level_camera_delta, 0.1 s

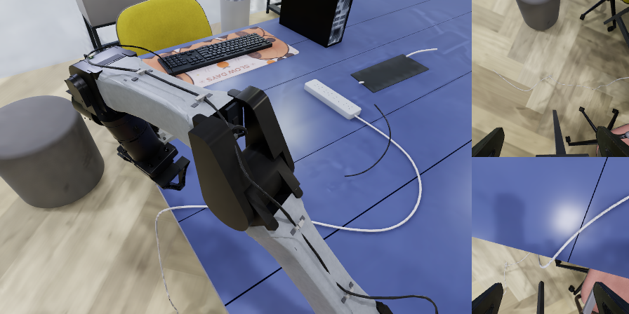R -145 455 373, 19 97 13, 76 -6 -64, 92. L -694 242 156, -10 88 47, 98 0 19, 92. Camera 565, 0 74 68, 100 0 0

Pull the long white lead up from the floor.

R472525483510515496500
